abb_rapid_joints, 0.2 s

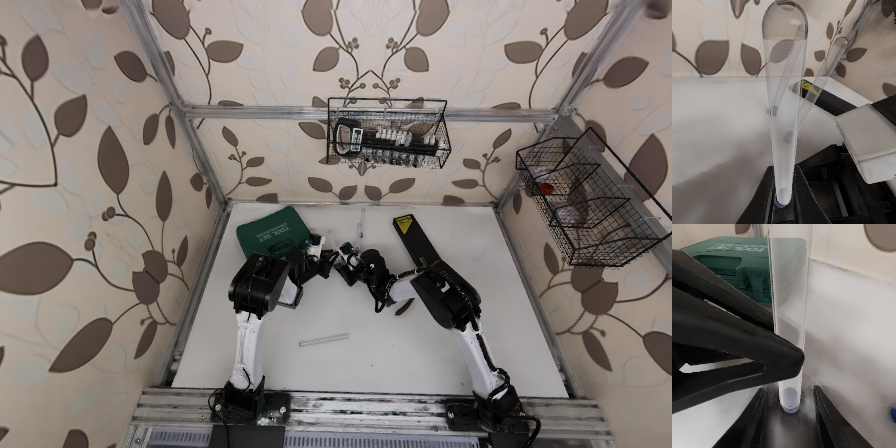R joints 37 139 74 40 -11 -5, 451 79 12, 60 69 -41, 75 -66 -1, 38. L joints -15 129 48 67 30 -12, 459 99 61, 69 -70 -19, -63 -71 31, 14. Camera -98 69 918, 63 3 -78, 2 -100 -1
T_ROB_R: MoveAbsJ [36.5,138.6,73.5,39.6,-10.7,-4.6], vmax, fine, tool0;
T_ROB_R: g_MoveTo 38.2;
T_ROB_L: MoveAbsJ [-14.7,128.8,48.0,66.9,30.0,-12.0], vmax, fine, tool0;
T_ROB_L: g_MoveTo 13.7;

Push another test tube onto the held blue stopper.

T_ROB_R: MoveAbsJ [36.3,136.3,71.1,40.1,-10.9,-5.2], vmax, fine, tool0;
T_ROB_R: g_MoveTo 39.7;
T_ROB_L: MoveAbsJ [-14.3,128.4,48.0,65.5,29.9,-11.9], vmax, fine, tool0;
T_ROB_L: g_MoveTo 0.0;
